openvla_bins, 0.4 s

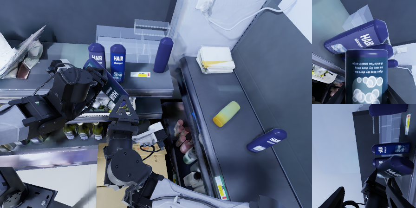R -87 7 473, -2 -86 50, -27 49 83, 66. L -188 -87 580, 15 -54 83, 60 -61 -51, 57. Camera 698, 20 -54 -82

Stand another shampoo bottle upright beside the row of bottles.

128 128 128 128 128 128 182 140 132 115 163 154 103 45
